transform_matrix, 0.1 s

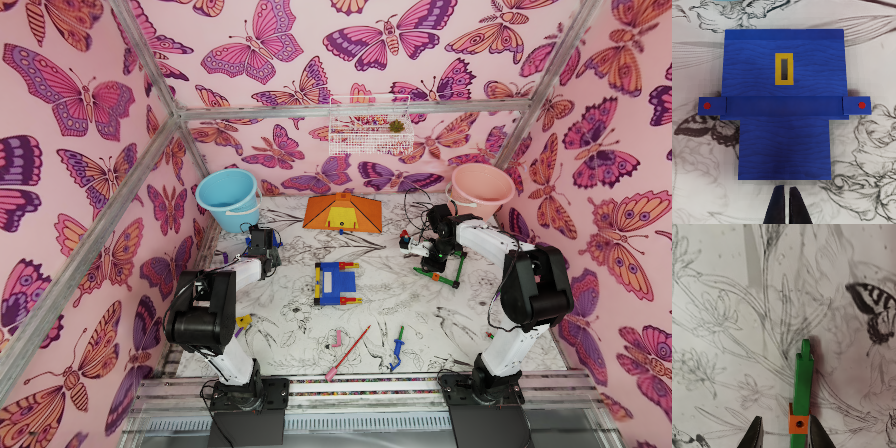R 341 -223 73, 8 13 -99, 91 -42 2, 24. L 401 318 56, 60 21 -77, 33 -94 0, 2. Camera -118 65 872, 63 0 -78, -2 -100 -2
right matrix: 0.408 0.909 0.084 0.341 0.901 -0.416 0.126 -0.223 0.149 0.024 -0.988 0.073; gripper: 0.024
left matrix: 0.727 0.331 0.602 0.401 0.255 -0.944 0.210 0.318 0.637 0.001 -0.771 0.056; gripper: 0.002

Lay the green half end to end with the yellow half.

right matrix: 0.446 0.895 0.002 0.329 0.894 -0.446 0.043 -0.250 0.039 -0.018 -0.999 0.070
left matrix: 0.708 0.331 0.623 0.405 0.252 -0.944 0.215 0.319 0.659 0.005 -0.752 0.059; gripper: 0.003
